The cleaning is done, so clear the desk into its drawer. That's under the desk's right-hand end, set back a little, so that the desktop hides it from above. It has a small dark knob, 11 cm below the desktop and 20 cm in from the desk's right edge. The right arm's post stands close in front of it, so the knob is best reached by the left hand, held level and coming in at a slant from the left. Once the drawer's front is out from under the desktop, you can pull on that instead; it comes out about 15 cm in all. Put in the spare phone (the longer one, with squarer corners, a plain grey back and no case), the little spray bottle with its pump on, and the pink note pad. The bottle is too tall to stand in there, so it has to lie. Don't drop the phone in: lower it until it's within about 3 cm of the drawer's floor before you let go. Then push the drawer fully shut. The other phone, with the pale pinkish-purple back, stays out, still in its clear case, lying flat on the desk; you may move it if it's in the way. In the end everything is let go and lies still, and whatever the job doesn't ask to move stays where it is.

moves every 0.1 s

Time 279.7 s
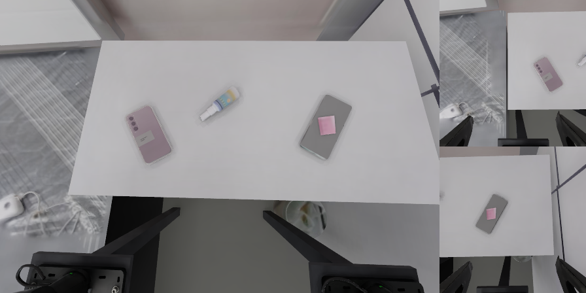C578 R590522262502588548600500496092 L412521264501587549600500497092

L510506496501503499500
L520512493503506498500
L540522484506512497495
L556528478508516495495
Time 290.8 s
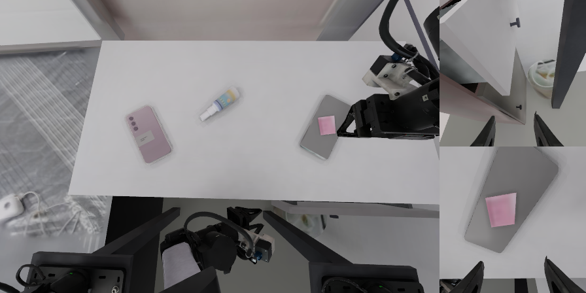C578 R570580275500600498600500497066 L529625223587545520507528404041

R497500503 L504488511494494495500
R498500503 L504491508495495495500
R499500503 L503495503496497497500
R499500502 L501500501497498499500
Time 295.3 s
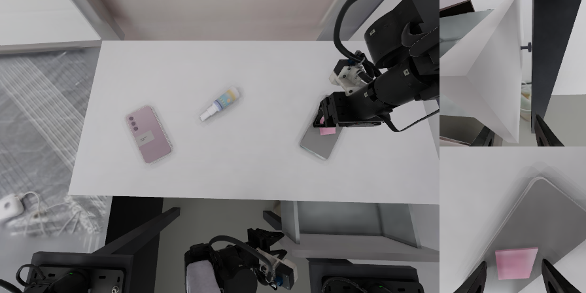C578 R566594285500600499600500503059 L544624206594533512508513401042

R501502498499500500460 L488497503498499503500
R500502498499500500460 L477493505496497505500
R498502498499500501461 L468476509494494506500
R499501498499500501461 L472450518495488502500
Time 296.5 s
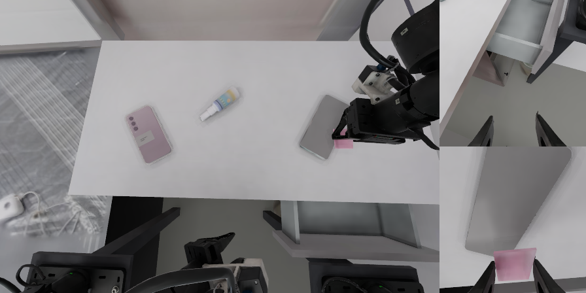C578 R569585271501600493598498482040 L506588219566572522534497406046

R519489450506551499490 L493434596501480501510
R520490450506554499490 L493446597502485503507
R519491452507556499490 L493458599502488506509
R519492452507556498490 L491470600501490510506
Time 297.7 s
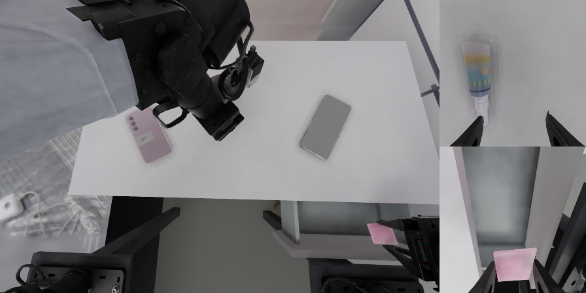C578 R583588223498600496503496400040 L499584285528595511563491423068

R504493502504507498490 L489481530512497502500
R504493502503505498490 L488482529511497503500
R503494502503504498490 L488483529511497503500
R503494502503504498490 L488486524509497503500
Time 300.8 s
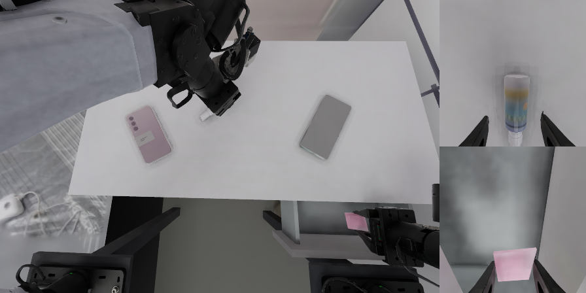C578 R585606224500600501496501400040 L499588301527593525566501425056

R496508487496499501490 L500525499497501502500
R496507488497499501490 L498523497496501503500
R497507489 L497522495495501503500
R497507489 L497523495495501503500
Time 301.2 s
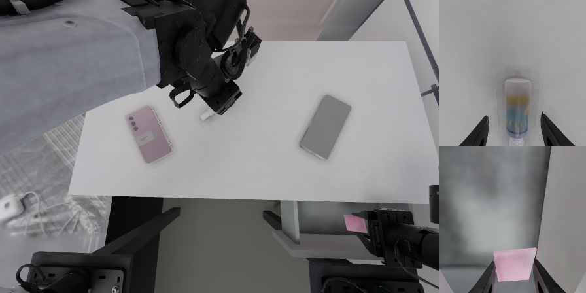C578 R584607223500600500496500400040 L500588302528593526566501425056

R497515492 L497522495495501503500
R498523495 L497522495495501503500
R498530496 L497518495496501503500
R498533497497499501490 L498510496497501502500
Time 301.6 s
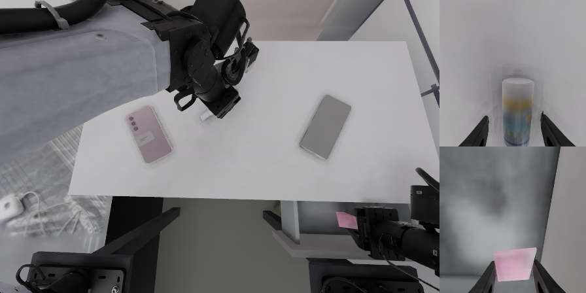C578 R584615224500600502496502400040 L499593301526594522566500425056

R498531496497499501490 L499503498
R497528494496500501490
R497524492497500501490
R497522492497500501490
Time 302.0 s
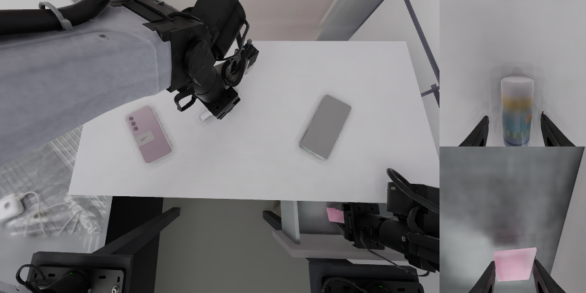C578 R584625225500600501496501400040 L499594301525594522565500424056

R497514491497500501490
R498506492497500501490
R498502495
R499501497
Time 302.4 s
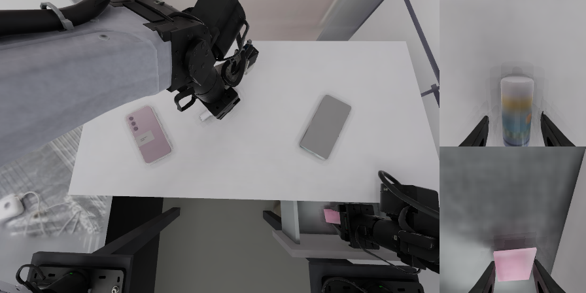C578 R584627223500600499496499400040 L499594301525594521565500424056

R499501497
R499501497
R499501497
R499500498
hold
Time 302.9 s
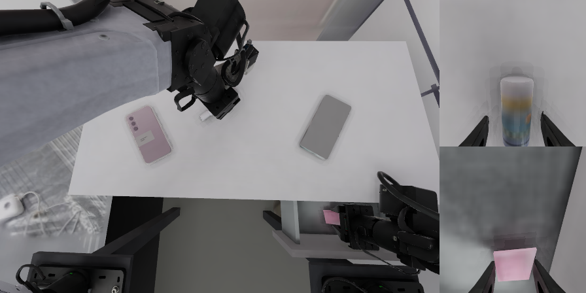C578 R584627222500600498496498400040 L499594301525594521565500424056

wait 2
R499500500500499500514 L500502499500500500492
R499500501500499500508 L500504499500500500492
R500488501500500500507 L500504499
R500477501 L500504499
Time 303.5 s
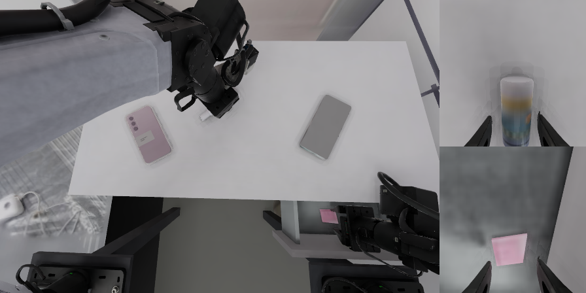C578 R584625221499600497496497400049 L499594301525594521565500424049

R501461508503500499500 L499504499500500500460
R502453509503500499500 L500504499500500500460
R503438511504500499500 L500504499500500500470
R504427515506500498500 L500504499501500500469
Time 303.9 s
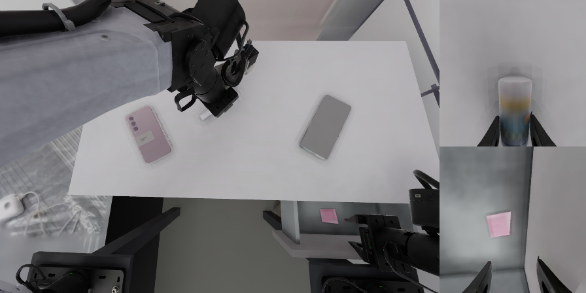C578 R583608218497600491497491400048 L500594301526594522565500424031

R505424526510498496500 L499494498500500500469
R504428529510496494500 L498484495
R499443538510487487511 L498467493
R497455547511480480511 L501449494
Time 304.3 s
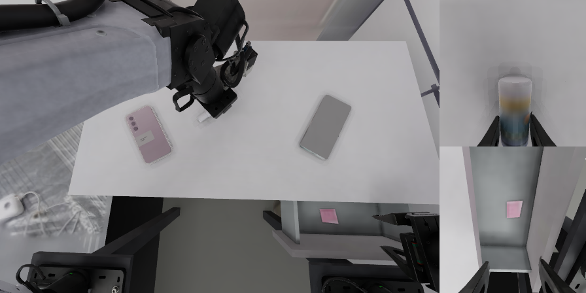C578 R581587226504600499509499400056 L498593298522596517565498424031

R495463554511475473518 L506439488505502497490
R496467556510474469513 L512431483508504494490
R495472559514472467516 L514436466509506493490
R493475562518471466510 L516450448507509493490
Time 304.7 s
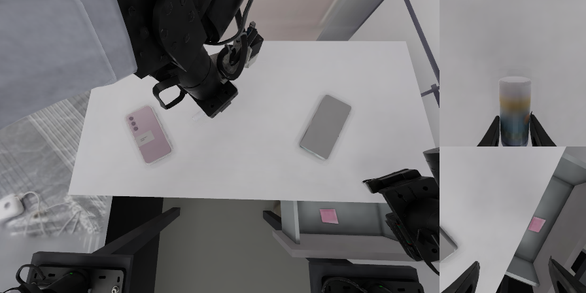C578 R576581242529595515543501410078 L498579292525595519563499422031

R489482560522470466511 L518465435505511494490
R486488558524470467506 L517472433504512494490
R485494551524471467508 L514474446504509495490
R488503540521472465505 L511475459504507495490
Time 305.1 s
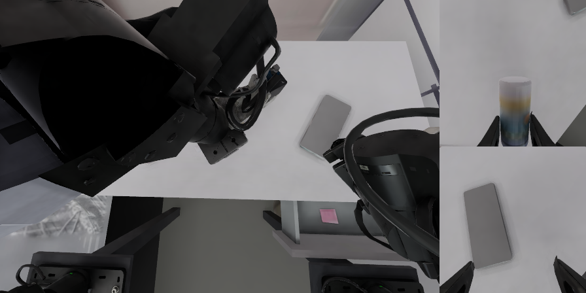C578 R566580264538574555572514432089 L502575273530594518552499415031

R494503528515478468500 L507479478504503495490
R500501517508483471500 L504484488503501496490
R505498508503491479500 L503485493502500497490
R506497502500495486500 L504485494502500497490
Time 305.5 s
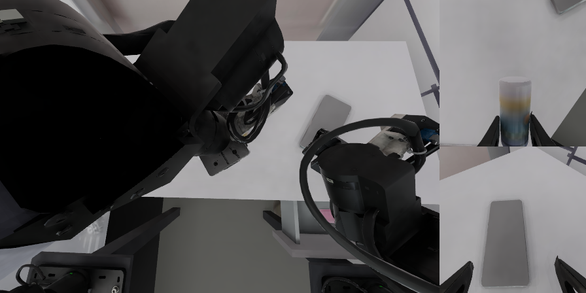C578 R563581271541558570584504447090 L503574270532593518551499414031

R505497499499498491500 L504485494502500497490
R503497500500499494500 L504485494502500497490
R502497500501500496500 L503486495502500497490
R502498500501501497500 L502491496
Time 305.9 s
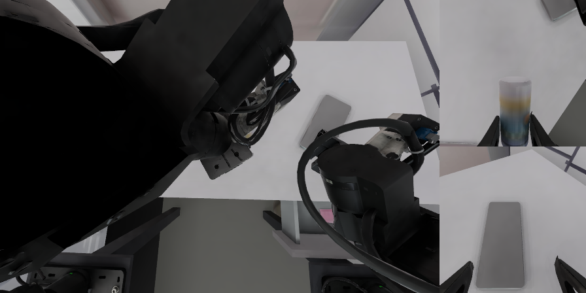C578 R564581270543556571585500448090 L504570269534592520551500414031

R501498500 L500497498
L500502499
L499503499
L500502500
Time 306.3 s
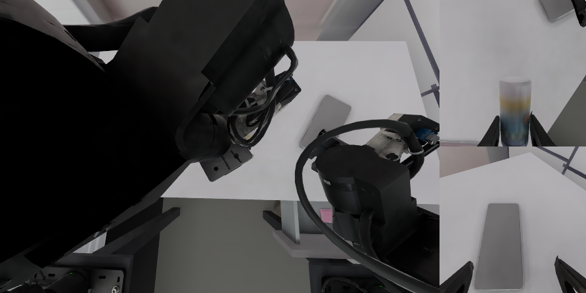C578 R565580270544555571585498448090 L504570269534592520551500414031

hold
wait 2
R494509500
R489519501500499501500
R487527504
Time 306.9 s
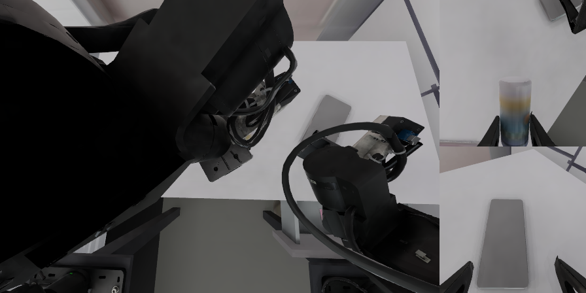C578 R562584271543555571586498449090 L504570268534592520551500414031

R489531504
R495529502
R498524501
R500516501
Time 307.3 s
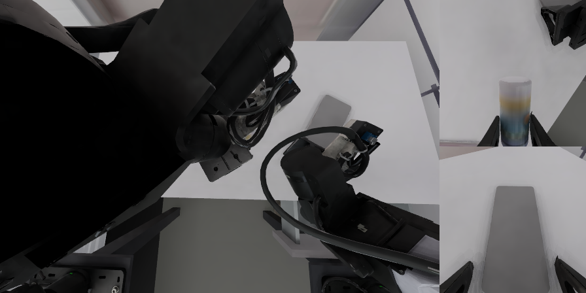C578 R559593273543556571586498449090 L504570268534592520551500414031

R501513501
R501508500
R502505499
R502503498
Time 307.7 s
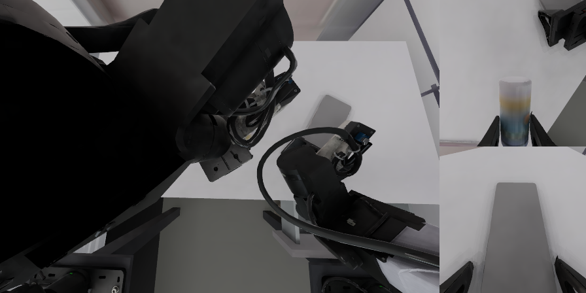C578 R559595274543555571586499449090 L504570268534592520551500414031

R502503498
R502503498
R502503498
R502503498
R502503498
R502503498
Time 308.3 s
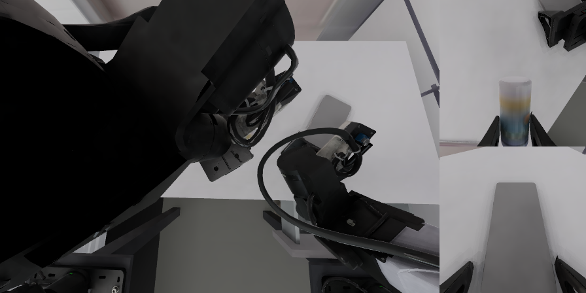C578 R559595273543555571586500448090 L504569269534592520551500414031

R502502498
R502502498
R501502498
R501502498
R501502499
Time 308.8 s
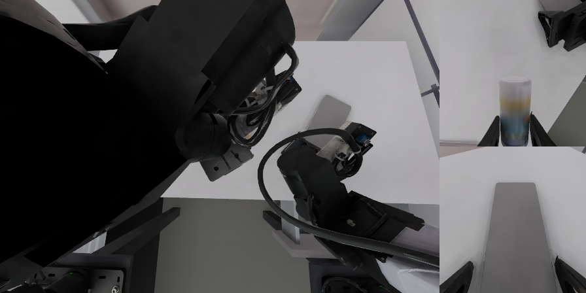C578 R559595273543555571585500448090 L504569269534592520551500414031

R501502499
R501502499
R501502499
R501502499
R500502499
R500502499
R500502499
R500502499499499499460
R500502499499499499460
R500502499499499499460
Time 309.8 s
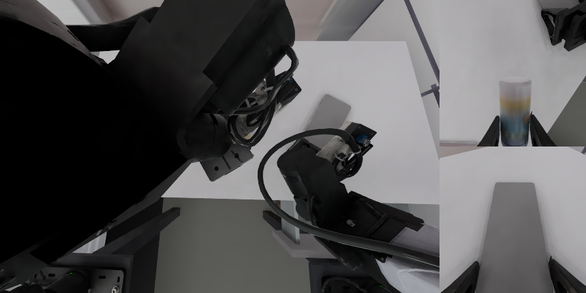C578 R559595273543555572585500448076 L504570269534592520551500414031

R500502499499499499460
R500502499499499499460
hold
hold
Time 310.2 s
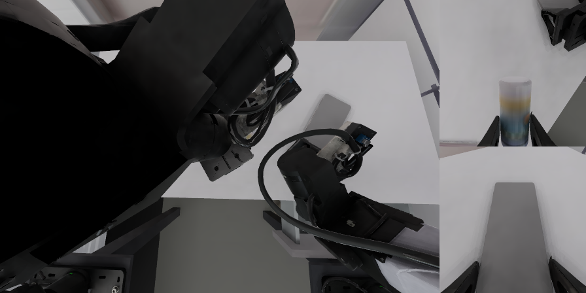C578 R559595273543555572586500448076 L504570269534592520551500414031

R500490499
R500478499
R501455499499499501490
R498436503502498504490
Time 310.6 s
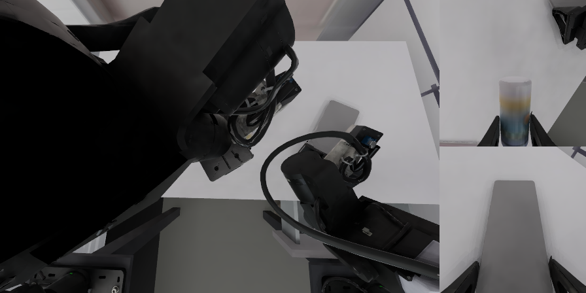C578 R563592267547560565586486451076 L504570269534592520551500414031

R500424502504495511490
R506417500506494515490
R520421486502491516490
R528429476497487516490
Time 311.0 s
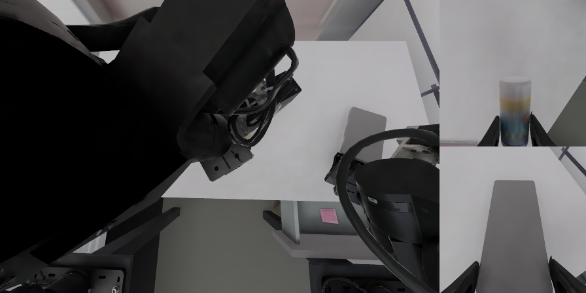C578 R572577257538572558590486458076 L504570269534592520551500414031

R531436469493484516490
R529440466490481517490
R525446465487478517490
R523451463486476516490
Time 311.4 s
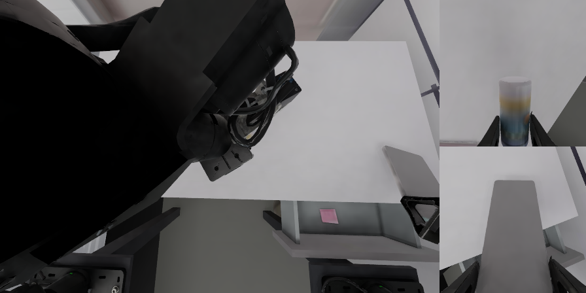C578 R588568236521592533593491465076 L504570269534592520551500414031

R520459464484474514490
R522465466484473512490
R525475470482474508490
R529482469481476504490
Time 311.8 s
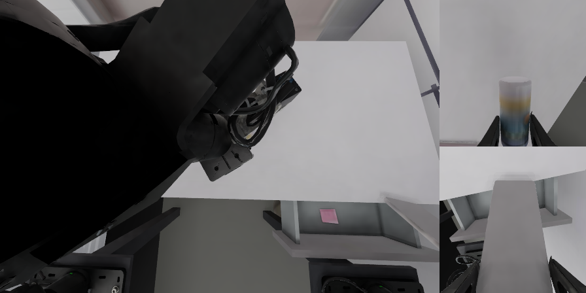C578 R595563218496600499598504482076 L504570269534592520551500414031

R528485476486480499490
R528486480490485495490
R523485492497490492490
R518485501502494491490
